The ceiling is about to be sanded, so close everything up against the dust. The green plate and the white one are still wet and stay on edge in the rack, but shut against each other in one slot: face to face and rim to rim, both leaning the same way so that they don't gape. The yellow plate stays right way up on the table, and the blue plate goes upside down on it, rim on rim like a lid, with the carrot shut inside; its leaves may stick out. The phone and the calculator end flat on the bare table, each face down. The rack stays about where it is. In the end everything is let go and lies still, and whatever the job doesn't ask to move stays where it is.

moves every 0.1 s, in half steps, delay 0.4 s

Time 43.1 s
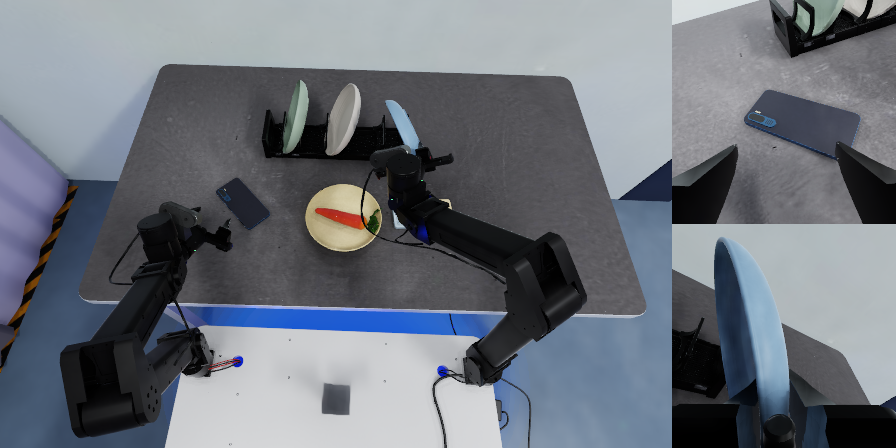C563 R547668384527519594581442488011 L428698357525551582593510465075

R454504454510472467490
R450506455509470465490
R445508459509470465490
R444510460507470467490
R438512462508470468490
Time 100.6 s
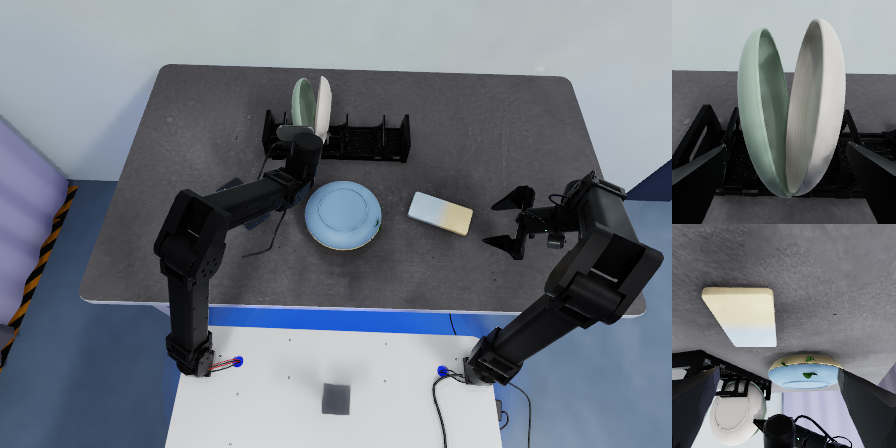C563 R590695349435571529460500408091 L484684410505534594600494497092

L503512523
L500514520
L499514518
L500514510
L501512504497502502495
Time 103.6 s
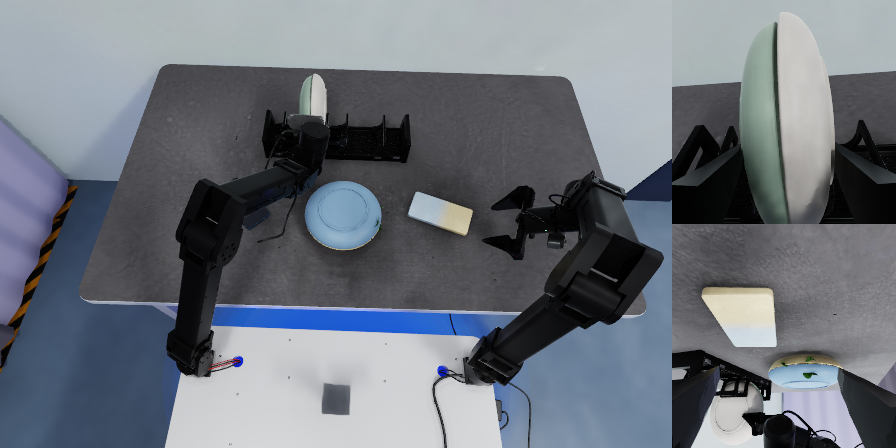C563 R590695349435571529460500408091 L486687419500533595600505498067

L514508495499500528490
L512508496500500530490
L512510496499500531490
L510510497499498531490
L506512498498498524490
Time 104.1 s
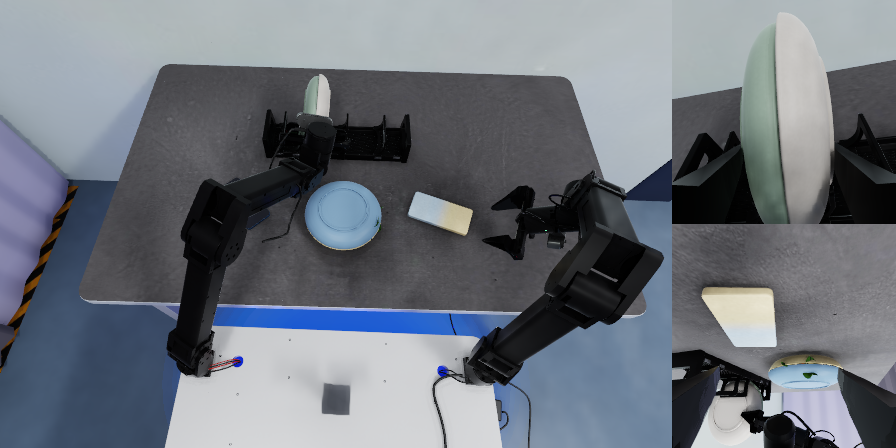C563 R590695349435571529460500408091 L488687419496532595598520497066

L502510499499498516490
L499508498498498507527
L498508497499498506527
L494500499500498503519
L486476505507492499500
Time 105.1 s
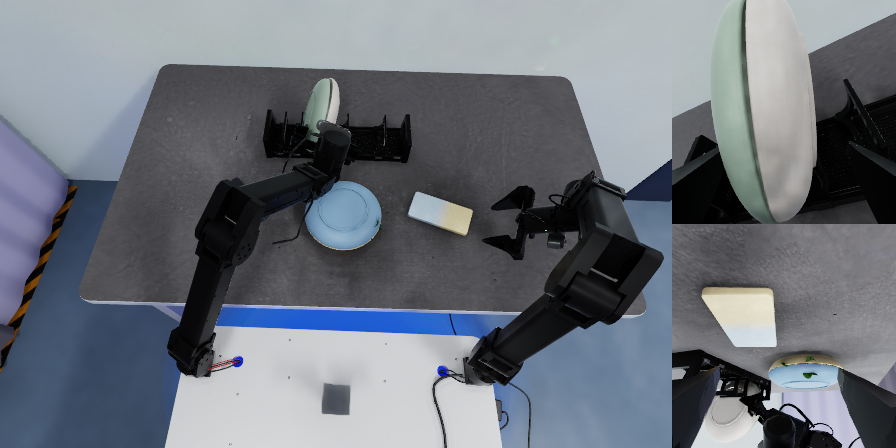C563 R590695349435571529460500408091 L492693418493535593592540493092

L498494501
hold
hold
hold
hold
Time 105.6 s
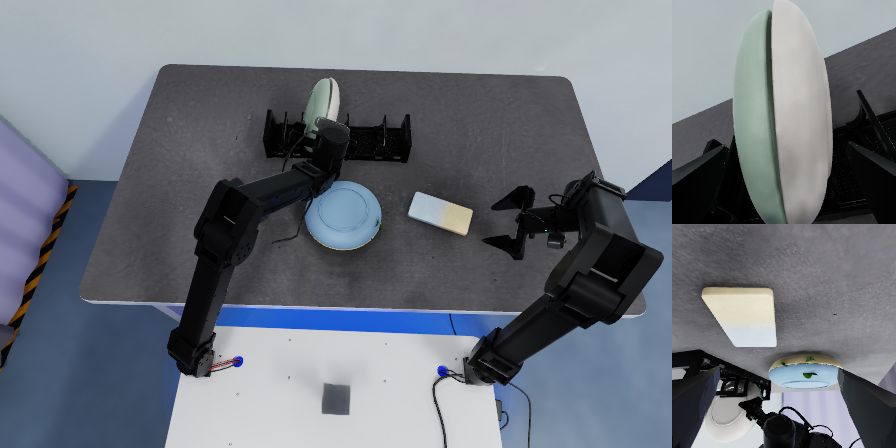C563 R590695349435571529460500408091 L491690419490532594592540497092

L504494472
L507486444
L513476429
L515476428
L508484425502502499500
L505490428500504500500
L506492445
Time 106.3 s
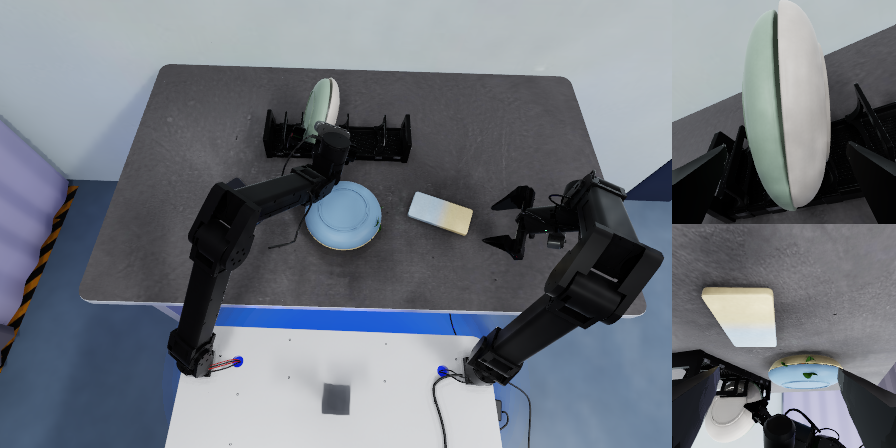C563 R590695349435571529460500408091 L492688411490532594592540496092

L504494456500504497500
L501500462
L500500464502504499500
L502500470
L502500476
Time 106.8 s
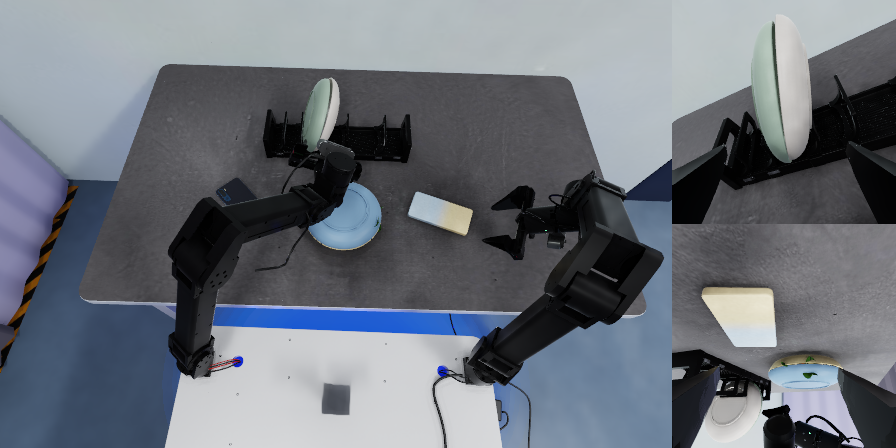C563 R590695349435571529460500408091 L493685396492532594592540494092

L502500480500502500500
L501500482
L501500482
L501500482500502500500
L501502484
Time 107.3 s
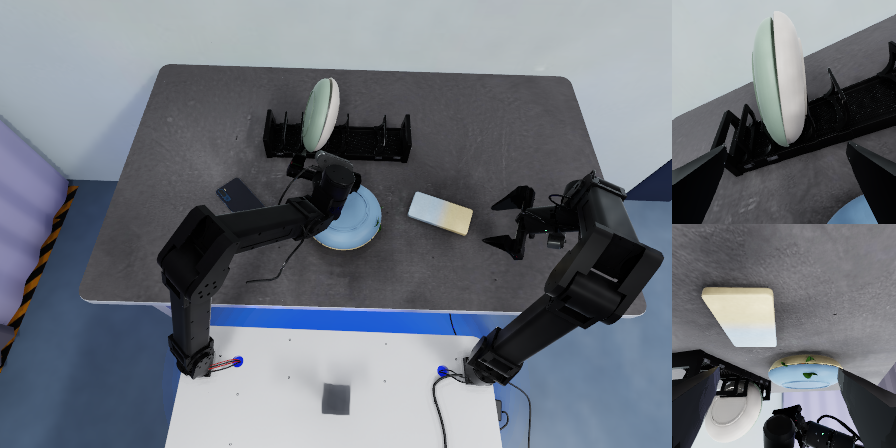C563 R590695349435571529460500408091 L493685389494532595592540493092

L500500490
L501500494
hold
hold
hold
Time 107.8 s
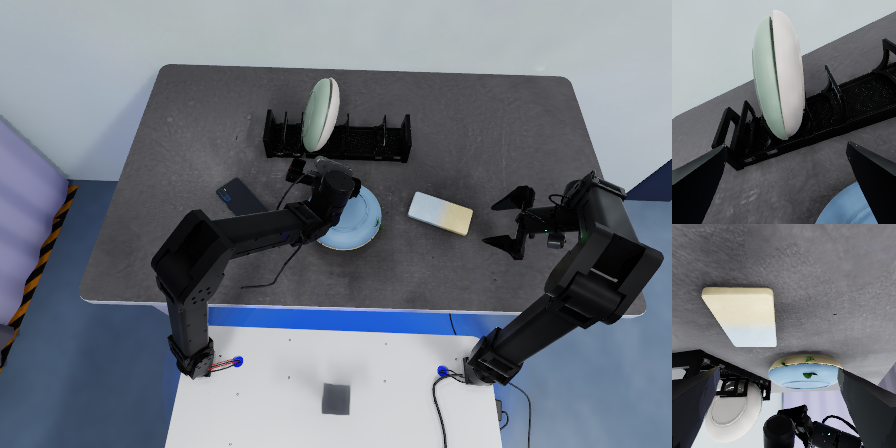C563 R590695349435571529460500408091 L493685386495532594591540492092

hold
hold
hold
hold
hold
hold
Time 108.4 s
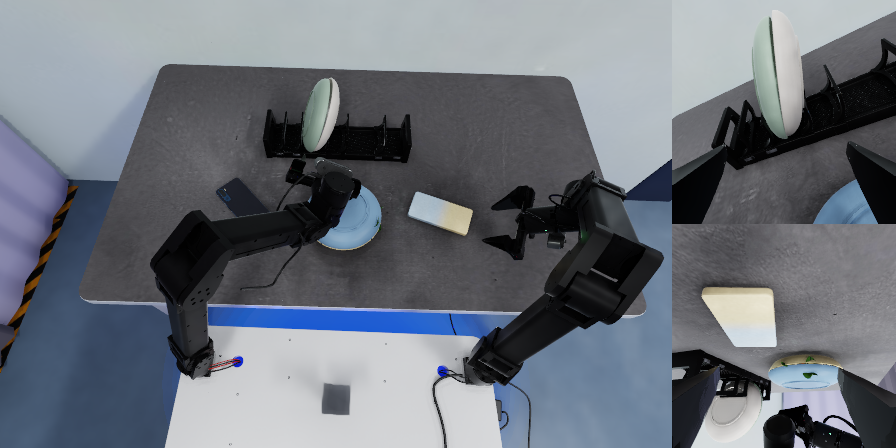C563 R590695349435571529460500408091 L493685386495532595591539492092

hold
hold
hold
hold
hold
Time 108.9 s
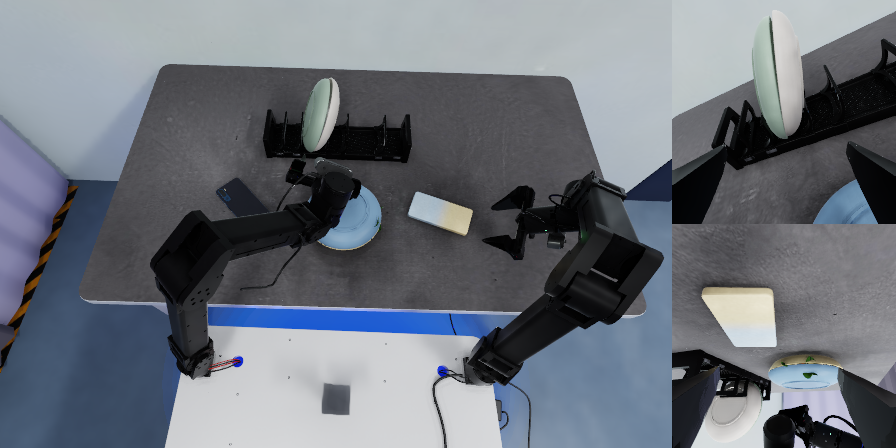C563 R590695349435571529460500408091 L493685386495532595592539492092

hold
hold
hold
hold
hold
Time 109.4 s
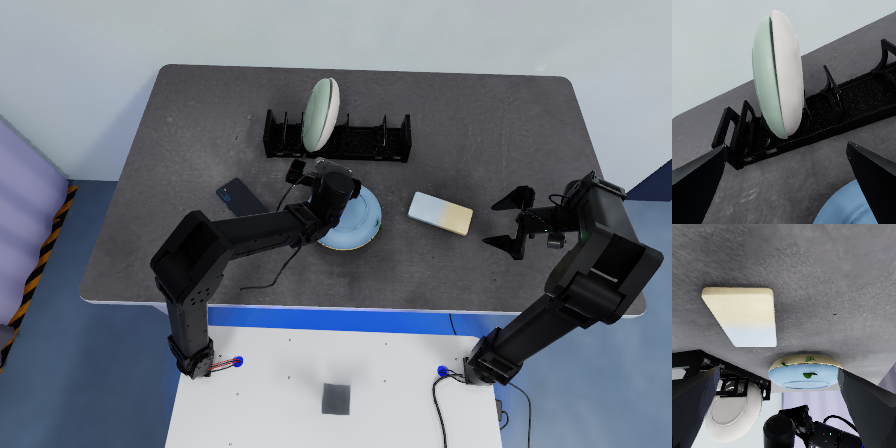C563 R590695349435571529460500408091 L493685386495532595592539492092

done
